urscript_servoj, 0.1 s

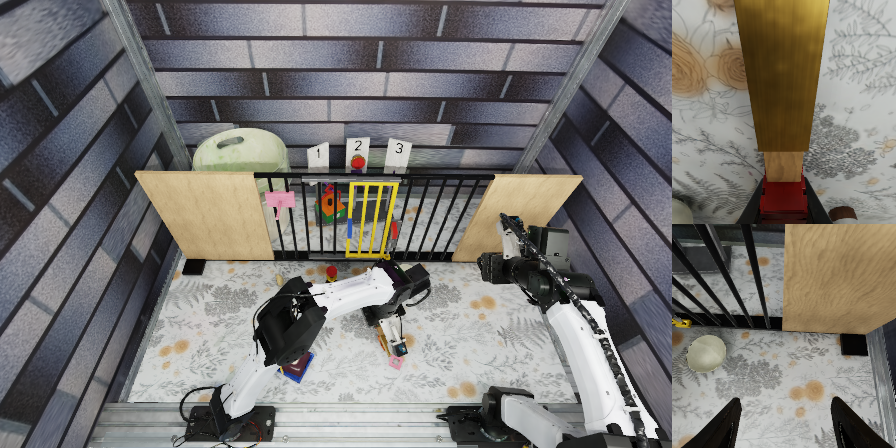R joints -5 60 61 -46 -4 -7, 305 -321 230, 70 1 -72, 4 -100 2, 67. L joints -59 125 102 -66 -7 101, 238 -50 47, 12 5 -99, -34 94 1, 23. Camera -128 70 886, 64 -1 -77, 0 -100 1
servoj([-0.0926, 1.0480, 1.0592, -0.8015, -0.0784, -0.1233]) # right
rq_move(75) # right
servoj([-1.0322, 2.1757, 1.7855, -1.1551, -0.1231, 1.7642]) # left
rq_move(193) # left

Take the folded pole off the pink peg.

rq_move(73) # right
servoj([-1.0312, 2.1783, 1.7356, -1.1087, -0.1167, 1.7586]) # left
rq_move(255) # left
